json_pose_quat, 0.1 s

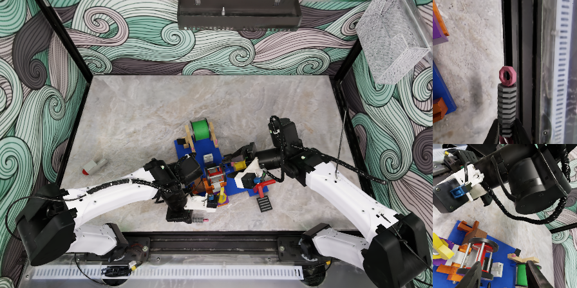R 199 -41 214, -4 92 -40, 64 33 69, 46. L 84 78 83, -29 -28 -91, -96 4 29, 16. Camera -90 0 890, 48 -1 -88, 0 -100 1
{"right": {"position": [0.199, -0.041, 0.214], "rotation": [0.200, -0.276, -0.790, -0.509], "gripper": 0.046}, "left": {"position": [0.084, 0.078, 0.083], "rotation": [0.206, 0.692, -0.692, -0.005], "gripper": 0.016}}

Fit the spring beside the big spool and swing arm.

{"right": {"position": [0.199, -0.041, 0.216], "rotation": [0.196, -0.274, -0.789, -0.513]}, "left": {"position": [0.068, 0.074, 0.121], "rotation": [0.294, 0.732, -0.612, -0.056], "gripper": 0.000}}
